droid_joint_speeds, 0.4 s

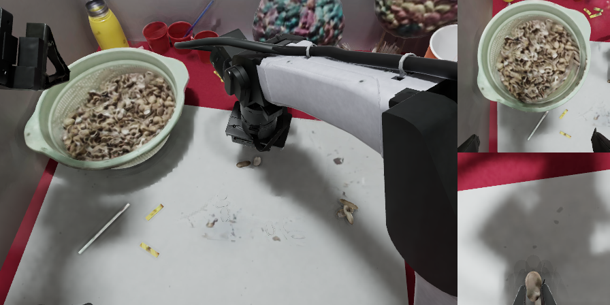R joints 35 120 88 -52 7 47, 359 -5 29, 17 -2 -99, -22 -98 -2, 12. L joints 12 78 98 -83 6 12, 280 271 296, 46 0 -89, -2 -100 -1, 92. Camera 51 5 551, 48 7 -88, 8 -100 -4

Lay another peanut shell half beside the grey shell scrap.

[-0.01, -0.01, -0.01, 0.00, 0.00, -0.01, 0.92, 0.00, 0.00, 0.00, 0.00, 0.00, 0.00, 0.00]
